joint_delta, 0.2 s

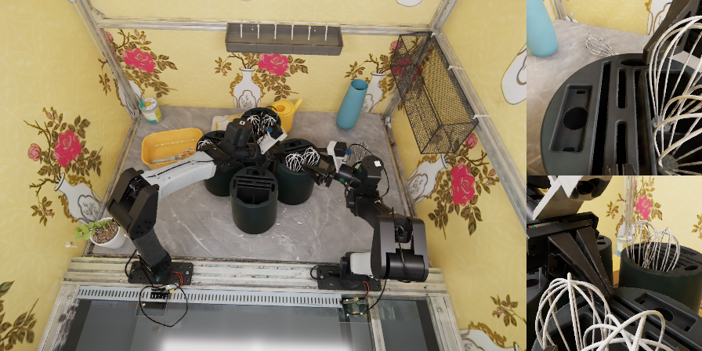R joints -3 76 27 51 -67 3, 311 -166 234, 44 90 1, 90 -44 0, 65. L joints -40 98 73 -2 27 15, 338 -76 224, 32 -85 -41, -94 -34 -3, 1. Camera -199 -27 941, 53 1 -85, 3 -100 1

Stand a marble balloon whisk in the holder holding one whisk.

R450438530402453503501 L505477556383497504501
